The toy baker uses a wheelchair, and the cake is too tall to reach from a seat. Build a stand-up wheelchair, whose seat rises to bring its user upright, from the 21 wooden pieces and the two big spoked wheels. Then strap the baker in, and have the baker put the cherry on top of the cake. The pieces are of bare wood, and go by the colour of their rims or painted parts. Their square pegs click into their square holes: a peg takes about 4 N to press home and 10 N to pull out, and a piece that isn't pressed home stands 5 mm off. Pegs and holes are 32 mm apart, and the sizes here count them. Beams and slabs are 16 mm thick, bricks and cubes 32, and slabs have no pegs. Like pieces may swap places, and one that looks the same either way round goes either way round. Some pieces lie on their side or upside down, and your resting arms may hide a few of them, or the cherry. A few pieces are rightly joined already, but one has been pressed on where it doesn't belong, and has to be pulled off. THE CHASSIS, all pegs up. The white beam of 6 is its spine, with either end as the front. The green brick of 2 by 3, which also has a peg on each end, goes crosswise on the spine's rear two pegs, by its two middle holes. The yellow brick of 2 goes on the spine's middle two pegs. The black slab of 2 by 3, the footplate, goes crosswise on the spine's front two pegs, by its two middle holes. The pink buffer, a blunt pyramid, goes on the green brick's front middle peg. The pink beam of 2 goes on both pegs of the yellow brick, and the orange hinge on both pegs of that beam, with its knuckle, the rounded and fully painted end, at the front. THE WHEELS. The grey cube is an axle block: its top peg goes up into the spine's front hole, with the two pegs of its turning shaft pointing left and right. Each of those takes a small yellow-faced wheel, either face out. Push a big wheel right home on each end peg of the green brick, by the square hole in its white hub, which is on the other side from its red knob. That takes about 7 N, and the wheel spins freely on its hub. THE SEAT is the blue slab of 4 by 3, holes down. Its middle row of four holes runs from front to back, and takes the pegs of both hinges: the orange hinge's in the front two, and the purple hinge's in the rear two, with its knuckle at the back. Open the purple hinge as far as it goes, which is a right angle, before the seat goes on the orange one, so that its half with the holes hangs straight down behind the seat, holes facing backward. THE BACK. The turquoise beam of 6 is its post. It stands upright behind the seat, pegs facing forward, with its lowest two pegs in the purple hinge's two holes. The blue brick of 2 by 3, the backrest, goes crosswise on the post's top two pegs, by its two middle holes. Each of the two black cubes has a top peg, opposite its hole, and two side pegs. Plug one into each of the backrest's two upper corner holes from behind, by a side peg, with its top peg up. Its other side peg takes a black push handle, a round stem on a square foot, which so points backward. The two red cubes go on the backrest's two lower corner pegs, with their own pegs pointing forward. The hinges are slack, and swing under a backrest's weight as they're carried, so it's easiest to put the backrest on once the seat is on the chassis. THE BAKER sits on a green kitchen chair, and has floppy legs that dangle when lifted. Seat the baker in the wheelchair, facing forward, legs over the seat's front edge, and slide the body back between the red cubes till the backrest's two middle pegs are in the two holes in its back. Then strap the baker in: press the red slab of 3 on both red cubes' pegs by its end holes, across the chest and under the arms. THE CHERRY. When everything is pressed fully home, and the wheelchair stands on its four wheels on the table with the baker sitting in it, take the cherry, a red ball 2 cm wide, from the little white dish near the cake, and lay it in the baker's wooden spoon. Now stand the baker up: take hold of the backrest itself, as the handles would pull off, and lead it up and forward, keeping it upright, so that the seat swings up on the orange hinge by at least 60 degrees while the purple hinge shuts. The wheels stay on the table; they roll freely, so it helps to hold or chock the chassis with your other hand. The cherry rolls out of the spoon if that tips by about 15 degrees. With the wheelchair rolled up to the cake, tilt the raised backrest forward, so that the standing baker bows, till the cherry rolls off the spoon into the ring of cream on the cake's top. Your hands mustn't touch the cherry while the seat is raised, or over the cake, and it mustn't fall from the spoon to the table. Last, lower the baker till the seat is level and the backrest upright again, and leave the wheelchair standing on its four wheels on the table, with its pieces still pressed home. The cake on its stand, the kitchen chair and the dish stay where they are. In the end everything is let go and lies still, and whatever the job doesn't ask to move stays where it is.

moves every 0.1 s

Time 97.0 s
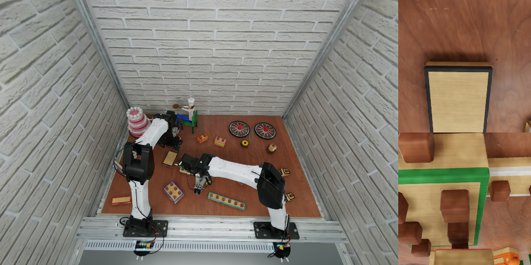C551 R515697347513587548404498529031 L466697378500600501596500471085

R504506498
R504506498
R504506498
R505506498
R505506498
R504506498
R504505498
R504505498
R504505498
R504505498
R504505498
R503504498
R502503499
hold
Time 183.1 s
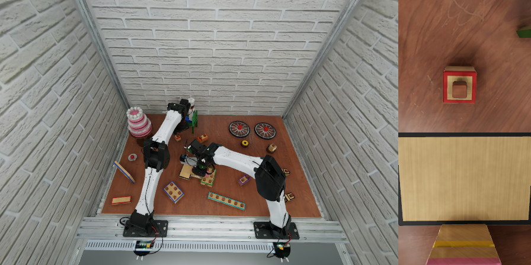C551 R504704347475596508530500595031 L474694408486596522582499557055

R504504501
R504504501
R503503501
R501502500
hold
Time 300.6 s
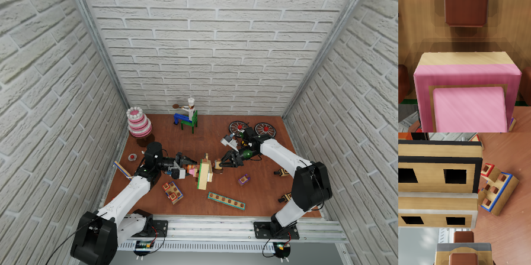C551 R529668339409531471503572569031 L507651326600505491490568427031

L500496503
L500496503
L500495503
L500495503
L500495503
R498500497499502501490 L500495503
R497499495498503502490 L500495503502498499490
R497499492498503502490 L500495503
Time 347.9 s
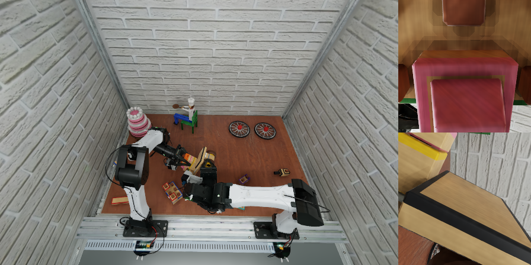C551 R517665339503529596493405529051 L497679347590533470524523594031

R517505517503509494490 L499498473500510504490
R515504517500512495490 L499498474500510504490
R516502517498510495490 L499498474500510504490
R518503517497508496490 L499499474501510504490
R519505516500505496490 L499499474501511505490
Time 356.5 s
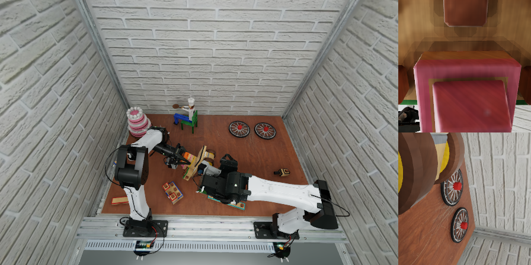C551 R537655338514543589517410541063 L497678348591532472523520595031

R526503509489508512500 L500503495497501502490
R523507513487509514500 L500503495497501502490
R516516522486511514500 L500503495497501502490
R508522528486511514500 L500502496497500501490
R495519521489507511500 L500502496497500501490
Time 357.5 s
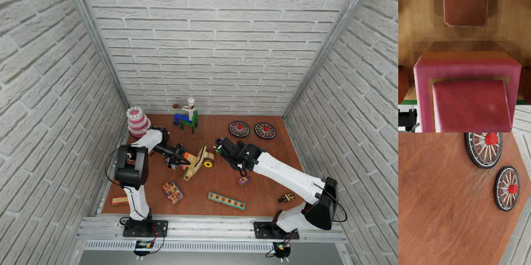C551 R555665357527569567553431550060 L497678348590532471523521595031

R490513533494505515500 L500502496497500501490
R494513536495506515500 L500502496
R495514537496505516500 L500502496
R497513539497505516500 L500502496
R499512541498505516500 L500502496
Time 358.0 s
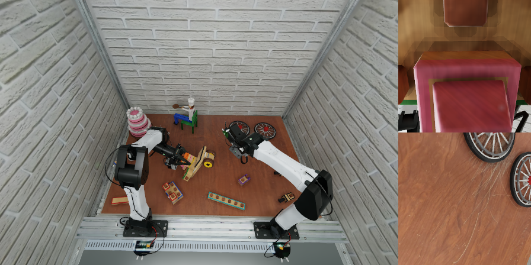C551 R563672370526578557569444545059 L497678348590532471522522595031

R499511541498504516500 L500501497
R500511542499504517500
R498511545500504517495 L507495499501502502490
R494511548501504518495 L514491499501503504490
R490510548501504518500 L519487499503503506490
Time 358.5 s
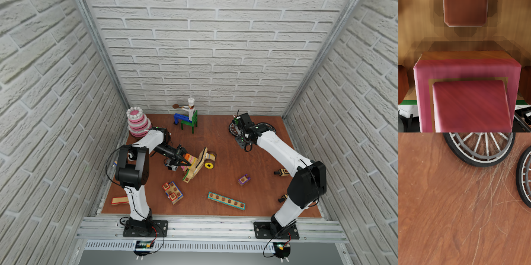C551 R571677384520584551583458537055 L499679346589534468523527593031

R488511549502504518500 L526477503505503504490
R486512550502505519500 L529468507506502501490
R486513549502505519500 L531464509506501499490
R488515549502506519500 L532465508503501494490
R490517548502506519500 L533466506501502490490
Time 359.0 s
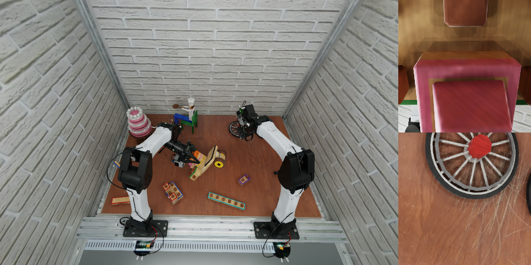C551 R574683400510587549592474527055 L509672346586537464527527592031

R492518549502506519500 L534465507499502485490
R493518547502506518495 L532467507498502483490
R494517543503505517495 L528474507497502484490
R493516537503504515500 L522479507497501486490
R491513531503503513500 L519480507499501487490
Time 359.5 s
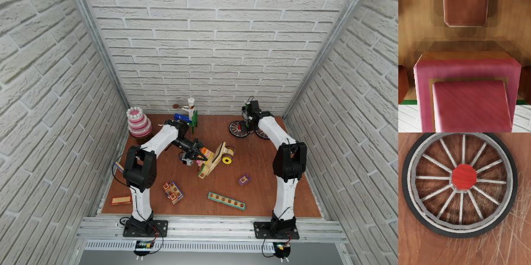C551 R579689413502588548598488516050 L518665346587528460532529590031

R488509526503501511500 L515481507500500488490
R487508523503501510500 L512483507501500489490
R488507521503500509500 L510486507502500491490
R489508521503500508500 L509488507503500491490
R490509520503500507500 L508488507503500492490
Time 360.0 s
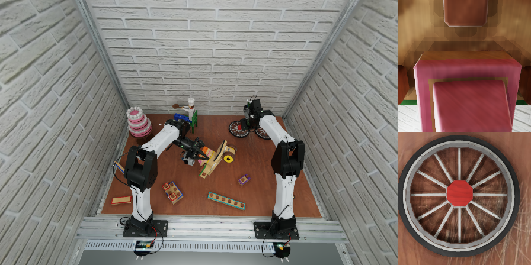C551 R580691418498588548599496512050 L519663346588525460533529590031

R490509520503500507500 L508489506503500492490
R490508519503500506500 L508489506503500492490
R490507520503500506500 L508489506503500492490
R489507518503499506500 L508489506503501492490
R488506515503499505500 L508488506503501492490
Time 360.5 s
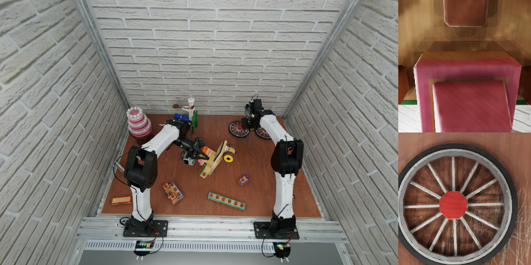C551 R582693421496587548600499510050 L519663347588525460533529590031

R487506512503498504500 L508488505503501492490
R486505512503498504500 L507489504502500492490
R486505512502498504500 L507489503502500492490
R487506511502498504500 L507489503503500492490
R487506511502498503500 L507489503503500492490
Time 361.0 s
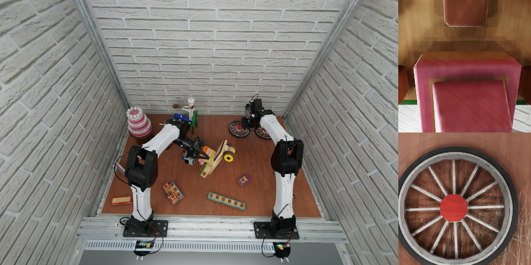C551 R582693421496587549600500509050 L520663347588525460533529590031

R487506510502498503500 L507489503503500492490
R487506510502498503500 L507489502502501492490
R487507510502498503500 L506489502502501492490
R487506510502498503500 L506489502502501492490
R487506510502498503500 L507489503502500492490
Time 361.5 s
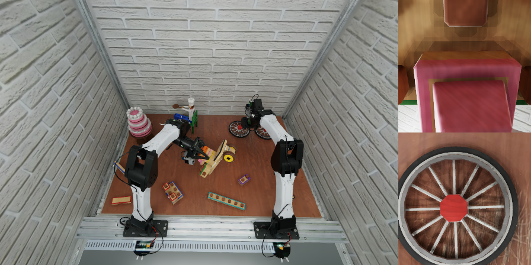C551 R582693421496587549600500510050 L519663347588525460533529590031

R487506510502498503500 L507489504502500492490
R487507510502498503500 L507489504502500492490
R487506510502498503500 L507489503503500492490
R489505509502498503500 L507489503503500492490
R489503508502498502500 L507489503503500492490
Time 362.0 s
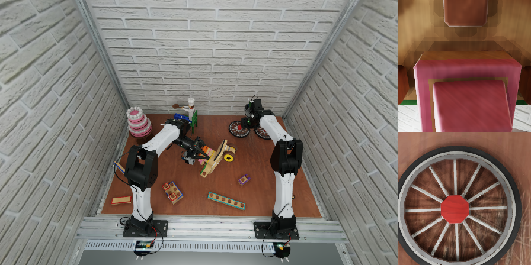C551 R581694421495587549600500510050 L520663347588525460533529590031

R489502508502498502500 L507489503502501492490
R489502508502498502500 L506489502502501492490
R490502508502498502500 L506489502502501492490
R490502508502498502500 L507489503502500492490
R490502508502498502500 L507489504502500492490
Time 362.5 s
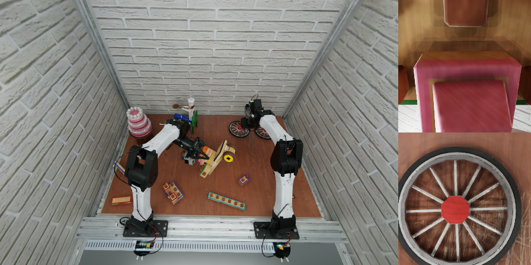C551 R581694422495587549600501510050 L519663347588525460533529590031

R489502508502498502500 L507489504502500492490
R489502508502498502500 L507489504503500492490
R492503506 L507489504503500492490
R493502505 L507489504503500492490
R493502505 L507489503503500492490
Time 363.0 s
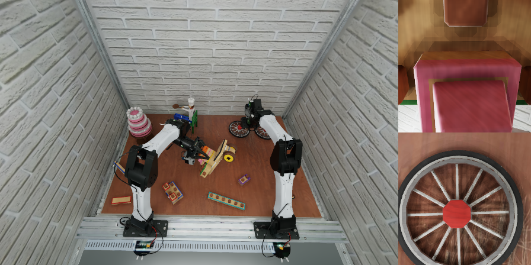C551 R581694423494587549600501510050 L520663347588524460533529590031

R493502505 L507489503502500492490
R494502505 L506490502502500493490
R494502505 L505491502502500494490
R493502505 L505491501502501494490
R493502505 L504491501502501494490
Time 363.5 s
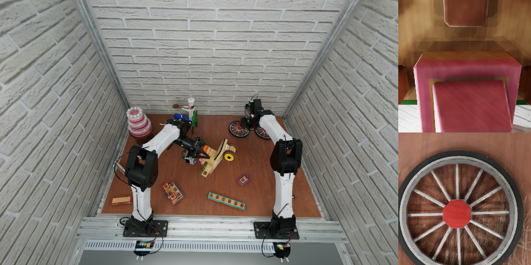C551 R581694423494587549599501510050 L520663348589523460533528590031

R493502505 L504491501502501494490
R494502505 L504492501501500495490
R493502505 L505492502501500495490
R493502505 L505492502501500495490
R493502504 L504492502502500494490
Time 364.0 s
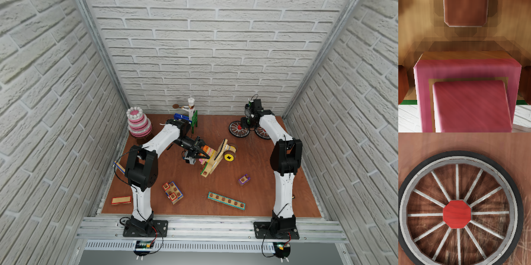C551 R581694423494587549599501510050 L520663347589523460533528590031

R494502504 L504492502502500494490
R492514513 L504492502502500494490
R491524520 L504492502502500495490
R490530523502498502500 L504492501502501495490
R491527518 L504492501502501495490
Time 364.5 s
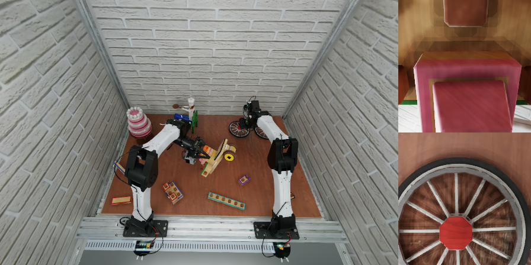C551 R580701427494587549599501510050 L520662348589523460533528590031

R491519515 L504492501502500495490
R491511516503499502500 L504492502502500495490
R491509517504499502500 L504492502502500495490
R492507512503499501500 L504492501502501495490
R492509509 L504492501502501495490
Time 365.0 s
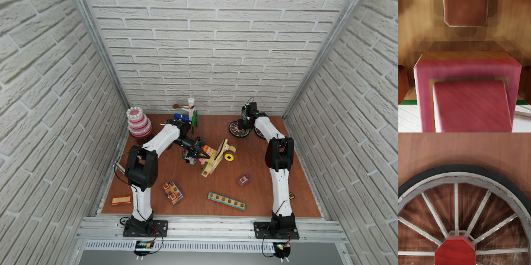C551 R580706430493587550599502510050 L520662348589523460533528590031

R493508509 L504492501502500495490
R493509511 L504492502502500495490
R493510510 L504492502502500495490
R493510509 L504492501502501495490
R493509508 L504492501502501495490
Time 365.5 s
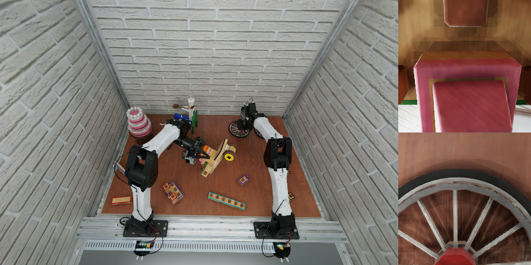C551 R579709432493586550599502510050 L520662348589523460533528590031

R493506507 L504492501502500495490
R493504506 L504492502502500495490
R493503505 L504492502502500495490
R493503505 L504492501502500495490
R493503505 L504492501502501495490
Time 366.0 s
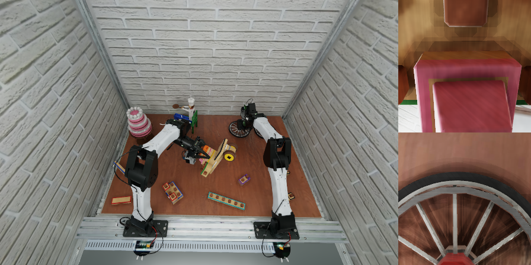C551 R579709433493586550599502510050 L520662348589523460533528590031

R493503504 L504492501502501495490
R493504504 L504492501502501495490
R493504504 L504492502502500495490
R493504504 L504492502502500495490
R494504504 L504492502502500495490
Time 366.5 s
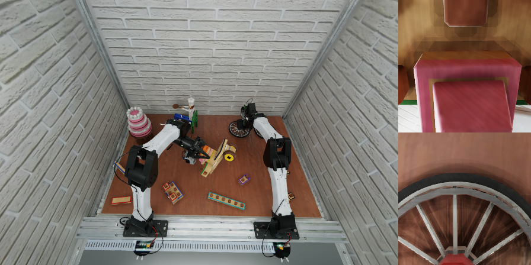C551 R579709433493586550599502510050 L520662347589523460533528590031

R493504504 L504492502502500495490
R493504504 L504492502502500495490
R493504504 L504492502502500495490
R493504504 L504492502502500495490
R493504504 L504492501502501495490
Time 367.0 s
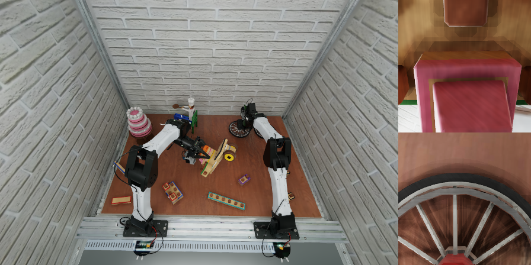C551 R579709433493586550599502510050 L520662348589523460533528590031

R493504504 L504492501502501495490
R493504504 L504492501502501495490
R493504504 L504492502502500495490
R494504503 L504492502502500495490
R494502502 L504492502502500495490
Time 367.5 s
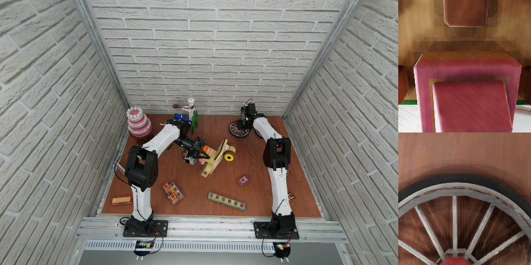C551 R579710433493586550599502510050 L520662347589523460533528590031

R494501503 L504492502502500495490
R494501502 L504492502502500495490
R494501502 L504492502502500495490
R494502502 L504492502502500495490
R494502502 L504492502502500495490
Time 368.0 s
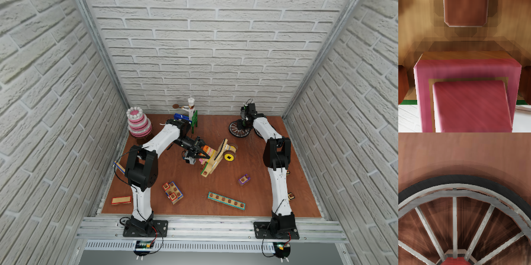C551 R579710433493586550599502510050 L520662348589523460533528590031

R494502502 L504492502502501495490
R494502502 L504492501502501495490
R494502502 L504492502502501495490
R494501502 L504492502502500495490
R494501502 L504493502502500495490
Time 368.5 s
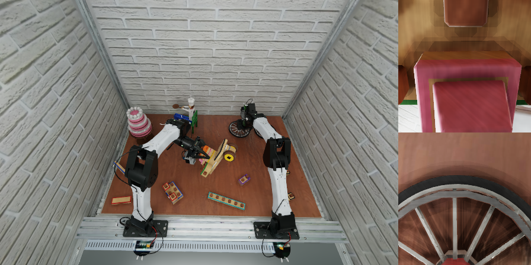C551 R579710433493586551599502510050 L520662347589523460534528590031

R494501502 L504493503502500495490
R492502501500498500500 L504493502502500495490
R489503500 L504493502502500495490
R489503500 L504493502502500495490
R490503499 L504493502502500495490
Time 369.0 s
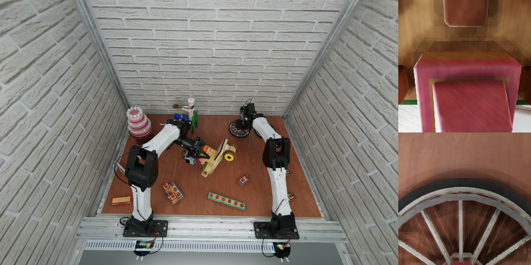C551 R578710434493586551599502511050 L520662348589523460533528590031

R493503500 L504493502502500495490
R496503500 L504493501502500495490
R496503500 L504493501502501495490
R496502500 L504493501502501495490
R496503500 L504492501501501495490
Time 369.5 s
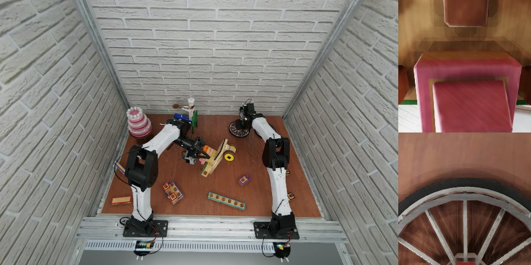C551 R577710434493586551599502511050 L520662348589523460533527590031

R496503500 L504492501501500495490
R496502500 L504492502501500495490
R496502500 L504493502502500495490
R496502500 L504493502502500495490
R496502500 L504492502502500495490
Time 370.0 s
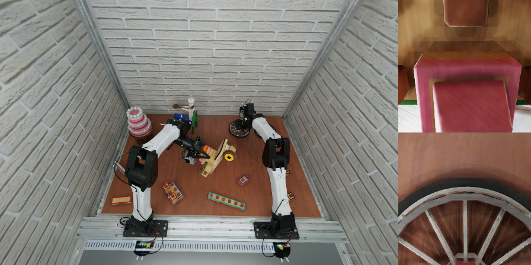C551 R577710434493586551599502511050 L520662348589523460533528590031

R496503500 L504493502502500495490
R496502500 L504492501502500495490
R497502499 L504492501502501495490
R497501500 L504492501502501495490
R498500500 L504492501502501495490
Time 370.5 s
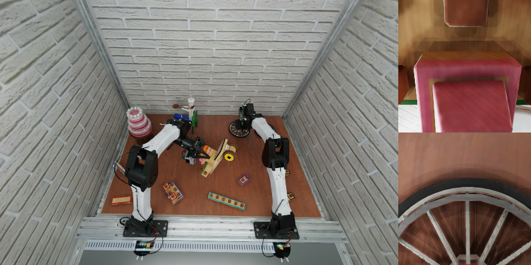C551 R577710434492586551599502512050 L520662348589523460533528590031

L504492501502500495490
R498501499 L504493502501500495490
R498501499 L504492502502500495490
R498501499 L504493501502500495490
R498501499 L504493501502500495490
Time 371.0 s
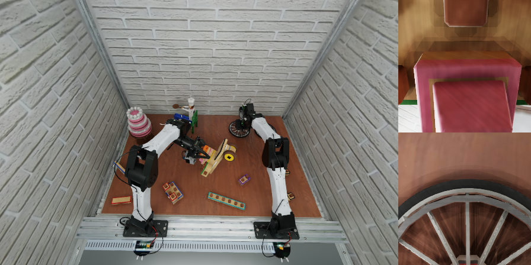C551 R577710434492586551599502512050 L520662348589523460533528590031

R498501499 L504492501502501495490
R498501499 L504492501502501495490
R498501499 L504492501502501495490
R498501499 L504492502502500495490
R499501499 L504492502502500495490
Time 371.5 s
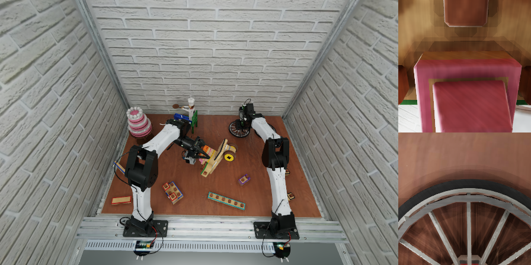C551 R577710434492586551599502512050 L520662348589523460533528590031

L504492502502500495490
L504492502502500495490
L504492502502500495490
R500501499499499500460 L504492501502501495490
R500501499499499500460 L504492501502501495490
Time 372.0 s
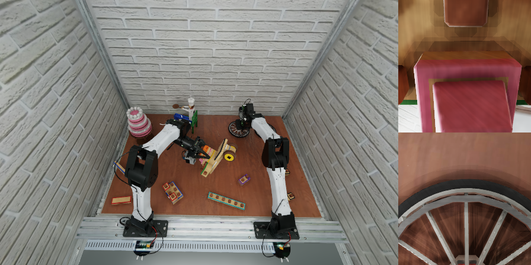C551 R577710434492586551599502512029 L520662348589523460533528590031

R500501499499499500469 L504492501502501495490
R500501499499499500473 L504492502502500495490
R500501499499500500473 L504492502502500495490
R500501499499500500473 L504492502502500495490
R500489498 L504492502502500495490
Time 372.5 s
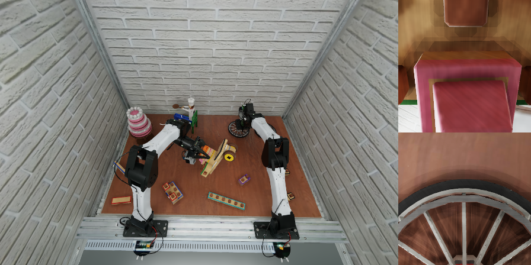C551 R577710434492586550599502512027 L520662347589523460533528590031

R500476498 L504492502502500495490
R498458489500497496490 L504492502502500495490
R496445479500496492490 L504492502502500495490
R496440462499493487490 L504492502502500495490
R496426452502491483490 L504492501502501495490
